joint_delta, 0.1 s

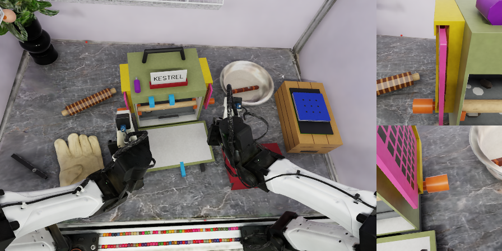R joints 37 77 33 9 24 27, 334 -143 116, 84 11 -53, 3 -99 -15, 14. L joints -54 85 28 38 -60 -16, 312 125 146, 97 14 -19, 14 -99 -2, 14. Camera 12 22 734, 44 -10 -89, -5 -99 9

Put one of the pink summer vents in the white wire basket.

R531491452662561418499 L499499500496500497499
